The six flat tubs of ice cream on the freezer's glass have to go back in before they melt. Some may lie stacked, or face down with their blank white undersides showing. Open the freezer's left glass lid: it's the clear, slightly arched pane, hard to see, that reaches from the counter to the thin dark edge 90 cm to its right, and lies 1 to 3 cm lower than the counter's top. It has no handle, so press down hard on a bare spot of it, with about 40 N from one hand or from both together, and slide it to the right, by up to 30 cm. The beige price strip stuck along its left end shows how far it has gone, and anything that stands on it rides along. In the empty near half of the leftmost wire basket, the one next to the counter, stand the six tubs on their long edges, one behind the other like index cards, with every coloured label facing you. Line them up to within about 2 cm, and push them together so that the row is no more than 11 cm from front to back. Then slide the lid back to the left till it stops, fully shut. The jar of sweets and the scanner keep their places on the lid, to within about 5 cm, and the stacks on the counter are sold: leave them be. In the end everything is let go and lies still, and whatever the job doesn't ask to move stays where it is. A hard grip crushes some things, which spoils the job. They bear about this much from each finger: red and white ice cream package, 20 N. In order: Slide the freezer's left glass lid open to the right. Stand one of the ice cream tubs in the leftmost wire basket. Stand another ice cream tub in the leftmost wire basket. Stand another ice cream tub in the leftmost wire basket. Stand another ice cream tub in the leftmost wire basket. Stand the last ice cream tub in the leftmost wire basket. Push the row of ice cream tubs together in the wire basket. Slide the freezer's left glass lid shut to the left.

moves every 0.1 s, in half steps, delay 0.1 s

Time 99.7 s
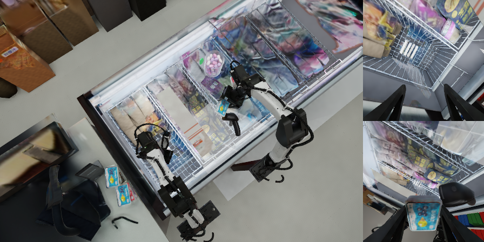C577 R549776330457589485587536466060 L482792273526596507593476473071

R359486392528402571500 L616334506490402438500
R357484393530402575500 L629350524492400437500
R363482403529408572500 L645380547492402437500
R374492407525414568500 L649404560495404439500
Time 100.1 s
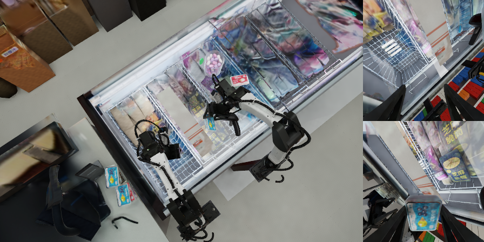C577 R530777311446578468580560510060 L499771277544587521586452517071

R403500430517432555500 L624450556496422451500
R425500450514446547500 L595482558499438463500
R449486477513466538500 L559510557505458478500
R461476497511480532500 L543524558509474489500
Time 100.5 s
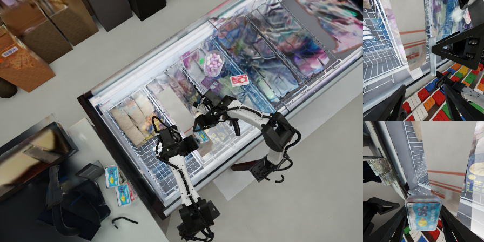C577 R520781300446571455564569533060 L518771283553580530565440546071

R467472507509488527500 L531522551512484494500
R471474507508490525500 L525522546512490497500
R471474507507492523500 L512516530511494499500
R473476509507492523500 L505512519508496499500
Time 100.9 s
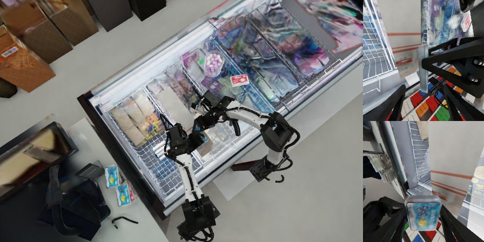C577 R519780300445570455561571535060 L523775288552578534562438548071

R475478508505494519500 L498502512508498499500
R483484505504496514500 L497500510507498501500
R490492500501496508500 L498500509507500501470
L499500507506500499470
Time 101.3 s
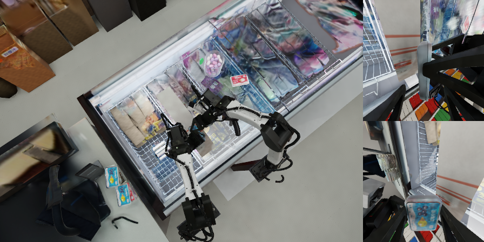C577 R516777301440566455553575539060 L523775289552578536561437548057

L499500504506500499485
hold
R502504501
R502504501 L500494500
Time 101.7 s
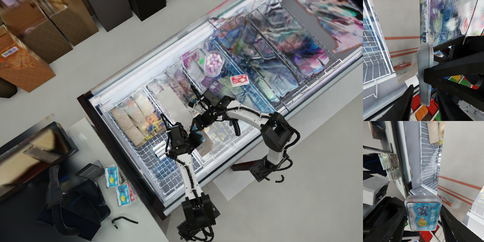C577 R516777300440565454552576539060 L523776290552577537561436547042

L500494500
L498494499
L498496499
L498496499
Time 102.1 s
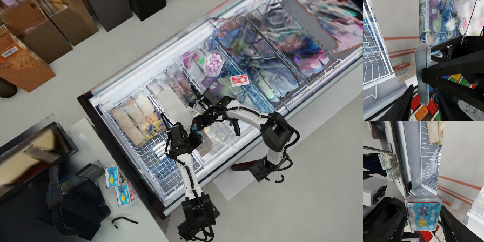C577 R516777300440565454552576539060 L523775290552577538561436547042

L500496500
L500496500
L498496499
L498496499
L500496500
L501496498
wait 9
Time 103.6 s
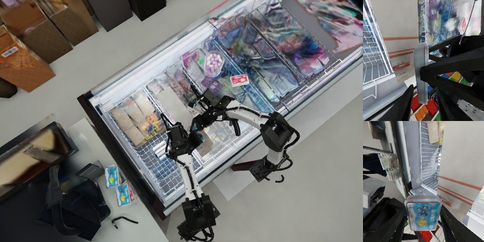C577 R516777300440565454552576539060 L523775290552577538561436546042

hold
L500502500499500502476
L500500500499500502476
L498500499499500502488
L500500500
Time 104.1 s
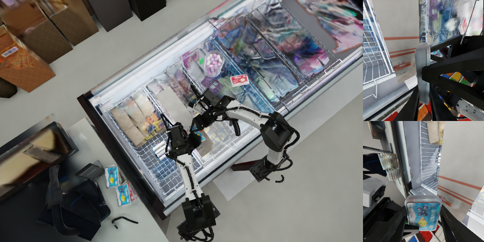C577 R516777300440565454553576539060 L523775290552577538561436547019

L500500500500500500493
L500498500500500500493
L500498503
hold
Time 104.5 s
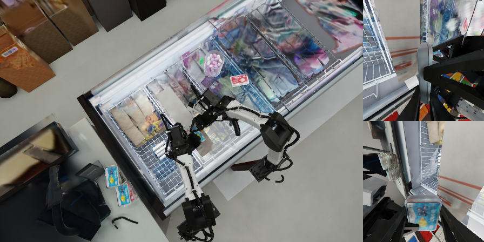C577 R516777300440565454553576539060 L523775290551577537561437547015

R502500501501502498535
R502500501501502498535 L503498502501500498507
R515488510501502498519
R526472518
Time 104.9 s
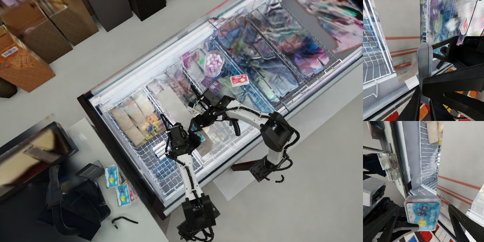C577 R516778301440566454553575539093 L523775290551577537561436547015

R552456544498512496500 L488500496502512504500
R577444567498524490500 L475502490502522510500
R601450588493550479500 L446506478504542521500
R610456596490568471500 L420512469503560531500
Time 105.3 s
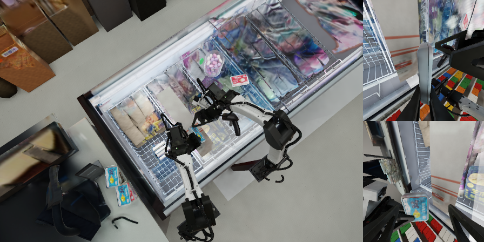C577 R525774311438568461561573530093 L521773289552578535567437540015

R613466598486582463500 L397528453502578540500
R617484597480592458500 L389542434497590549500
R621500595476596453500 L387556420494600552500
R622504597476598453500 L388564416492606555500
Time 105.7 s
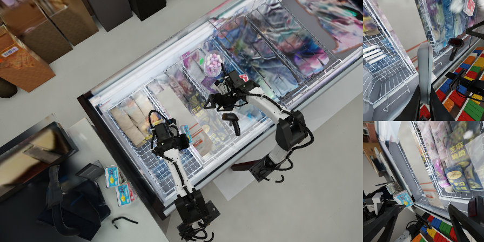C577 R541771330439577484579561495093 L504774285545586525587452509015

R622506600478600454500 L393590419492608555500
R619506608481602454500 L395612423491608557500
R622520610479602453500 L401638431490606554500
R624538607476604453500 L406662438490602554500
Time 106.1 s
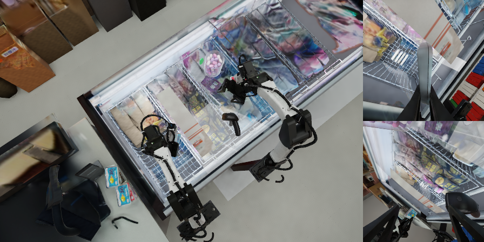C577 R558771348452588504576544452093 L490785277529595509590476464015

R629552601473604450500 L410678449491594549500
R633552596473606450500 L413680458495586547500
R625542590476600453500 L423678469496570540500
R620536578479594455500 L434678473497556533500
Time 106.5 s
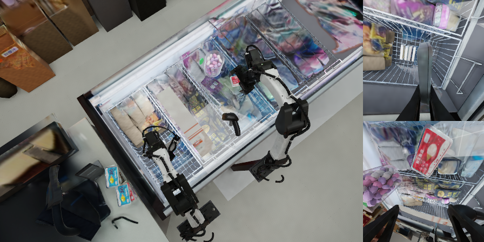C577 R574778368476596513550524417093 L481809270513599500571490431015

R599528549480574464500 L452678477494538523500
R581524527481558469500 L469680475492524517500
R557516499485538478500 L478666473490514512500
R541510487487524484500 L485652470488508508500
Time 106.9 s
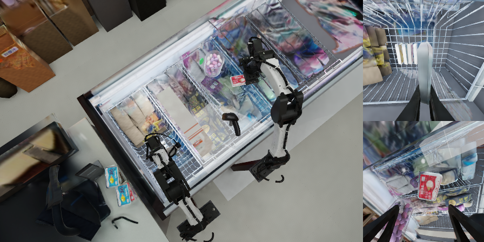C577 R585782378491599513525515404093 L478835269507600498561494421015

R529508480489516488500 L488616470488504508500
R525506484490510490500 L486590476491502508500
R524506486492508491500 L481554485493502509500
R523506488492508491500 L479534488493502509500
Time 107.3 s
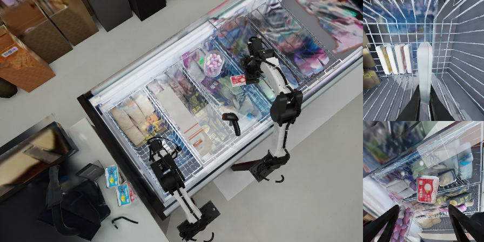C577 R586782377494599511522513403093 L478848267507600496560493420015

R520506488493506492500 L484526482491502508500
R513506493497504495500 L488526473488502506500
R507504495 L491528470486502504500
R502502497 L492528468486502504500
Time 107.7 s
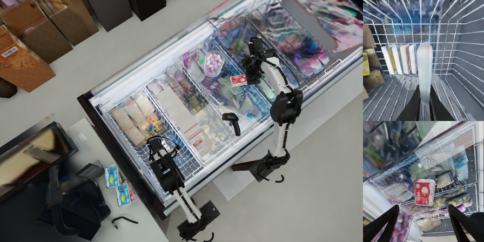C577 R588782376497600509520510402093 L477848269506600498560495420015

R500502497 L494524469486502504500
R500502497 L496514476490502502500
R500502497 L497504488
R500502497 L499500494
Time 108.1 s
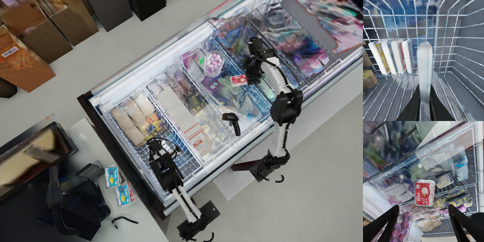C577 R588782376498600510519510402093 L476851265504600493559492420015

R500502497
R500502497 L502500497
L502500497
L502500497
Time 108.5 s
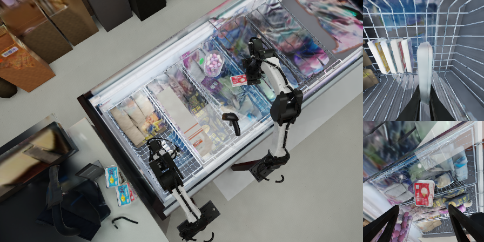C577 R588783376498600509519509402093 L476851265503600493559492420015

hold
L504500498
L504500498
L504500498
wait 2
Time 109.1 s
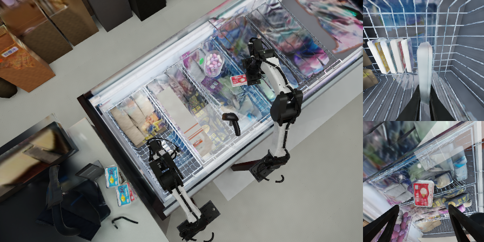C577 R588783376498600509519509402093 L476851265504600492559492420015

hold
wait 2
R498516503497500500493 L502518501
R498532503493500499493 L502536504
R498558506488500498500 L502558504
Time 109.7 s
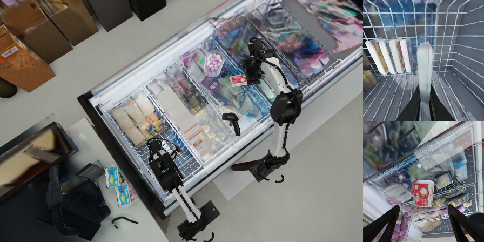C577 R588783376498600508519509402087 L476853264504600491559490420015

R497576507484500497500 L499564507
R497566510488500498500 L496550515507500503500
R496542512 L492540522511500506500
R496522515 L489532527512500507500
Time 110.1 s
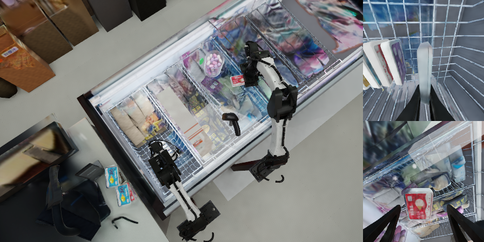C577 R589794374500600499520499402087 L478863262506599488559487420015

R495516516502500501500 L488532528512498507500
R495520516 L488528524511498506500
R496524515 L488520524512498507500
R495524516 L486514530512498507500
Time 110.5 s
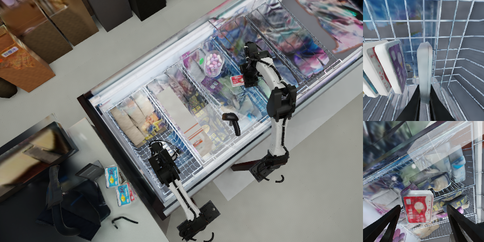C577 R589796374500600498520498402087 L477867263505599490559489420015

R493522518 L485512532514498508500
R495520516 L484512533514498508500
R494518513 L483510530514498508500
R496516512 L483510530514498508500
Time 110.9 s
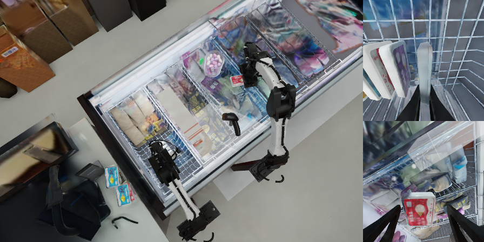C577 R589797375500600500520500402087 L476869265503600493559492420015

R495516509 L486506527512498507500
R495516509 L488504524511498506500
R497516507 L491502521509498505500
R497514507 L492500519509498505500
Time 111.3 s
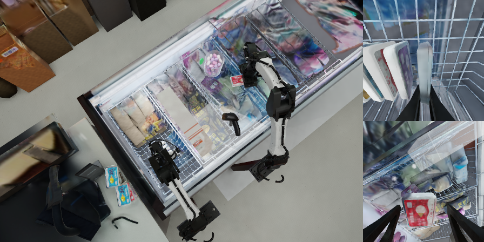C577 R589798375500600499520499402087 L475870266502600495559494420015

R497504507 L493500518509498505500
R497498507 L493500518509498505500
R498496506 L494500513507498503500
R498496506 L499500507
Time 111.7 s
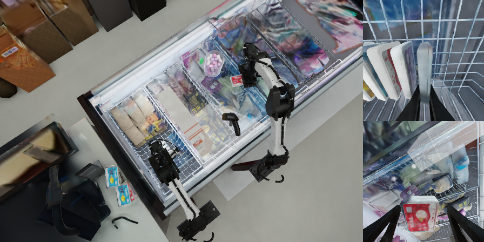C577 R588799376500600499520499402087 L474870268500600498560498420015

R498496503
L504500498
L507500495
L507500495
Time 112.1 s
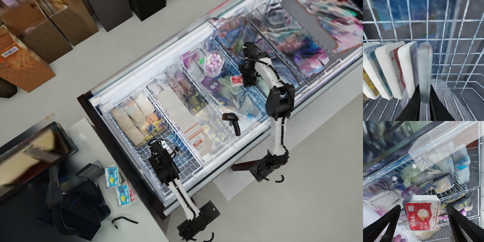C577 R588799376500600500520500402087 L473870269500600499560499420015

L504500498
hold
hold
hold
R498500499500500500478 L502498501498502499514
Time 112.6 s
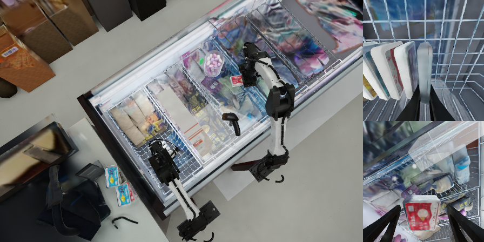C577 R588799376500600500520500402087 L474870268500600499560499420015

R498500499500500500478 L502498501500502500508
R498500499500500500489
hold
R498500499500500500491 L482498488500494500500
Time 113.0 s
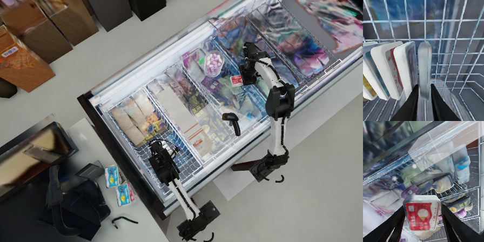C577 R588799377500600500520500402066 L474870268500600499560499420023

R500500500500500500491 L460500473500486500500
R498500499500500500495 L441498458500478500500
L426498446500472500500
R499482494 L442468464500480500500
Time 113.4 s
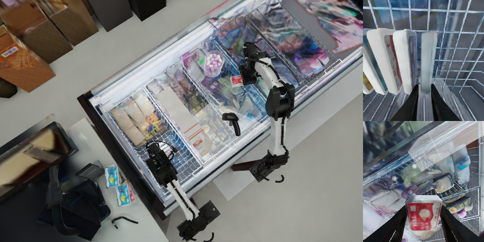C577 R588799377500600500520500402060 L467870264500600499567499426023

R502464488 L467436487500490500500
R494434472502494504500 L490386510
R487406459502486507500 L493342528
R453392424506462518500 L502316540
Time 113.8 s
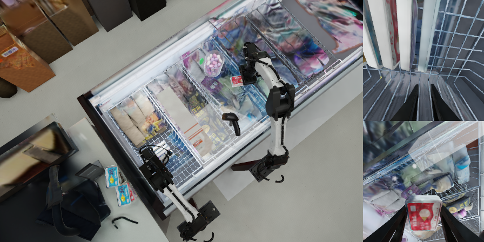C577 R588797375499600500520500402060 L465860261501600497570497429023

R425390402512440530500 L521316532
R395404385516422538500 L544326515497492495540
R376416396521412545500 L556336501493488489540
R371426405524408550500 L561338495491472480529
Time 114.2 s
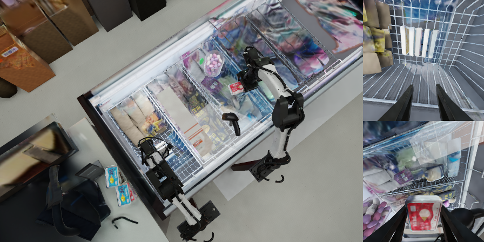C577 R577783358485599500548507412060 L467832269499600502570502429062

R374428404526408551500 L564334490491458473509
R375432400527408552500 L567330490490440464500
R372436398527408555500 L569324497493428458500
R372450395526406557500 L572320499492418453500
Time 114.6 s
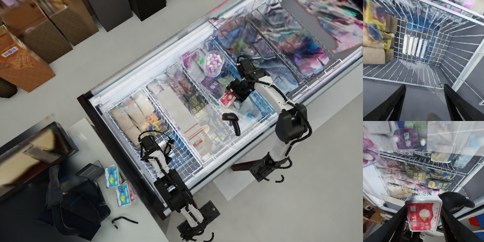C577 R559777341464593495577526442060 L475809269512599501584491447071

R372462395526406557500 L581318495493414448500
R374478392528406558500 L587320498491410444500
R374484392527406560500 L592320500492406443500
R374484392527406562500 L609336518492402440500
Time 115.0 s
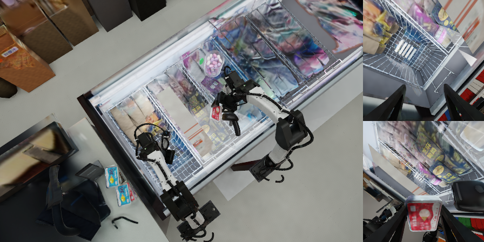C577 R541778323450584480587547482060 L486786271532594509594469484071

R372482395527408565500 L623352535492398440500
R382490401522414562500 L637382556493400441500
R396502406517422555500 L640406571495402442500
R422504428513438544500 L616450567498420452500
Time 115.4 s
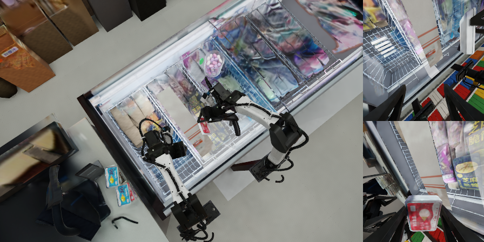C577 R524778307443574464572566522060 L506769277548584524580447527071

R439494448511452537500 L586482569502438466500
R459482475509470530500 L554512567506458479500
R469476491507482526500 L540524565510474490500
R477474497505488522500 L527520560515484497500
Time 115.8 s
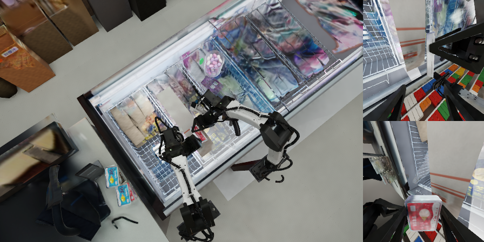C577 R519781301444570456561571535060 L520772283553579530563439548071

R478476498505490519500 L519520556516490500500
R481476498505492517500 L507514542513492500500
R481478498503492515500 L499508533510494500500
R484480497502494514500 L494502523510496500500
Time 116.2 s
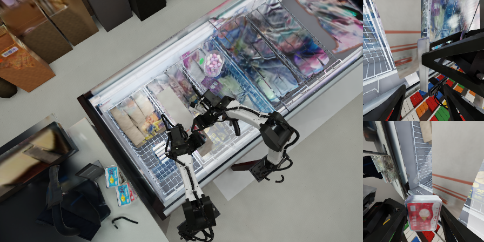C577 R518780301442568455558573537060 L524775288552578534561438548071

R487482497502496510500 L495500519509496502500
R493490497501498506500 L495500516507498501470
R497494498 L496500515507498501470
R499494502 L496498512507500501485
